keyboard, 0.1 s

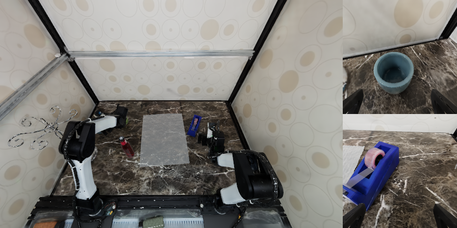R 237 724 441, -2 48 88, 100 -1 3, 95. L -450 709 502, -85 45 28, 31 -1 95, 95. Camera 797, 1 77 64, 100 -1 0

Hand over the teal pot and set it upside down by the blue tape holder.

L> w1
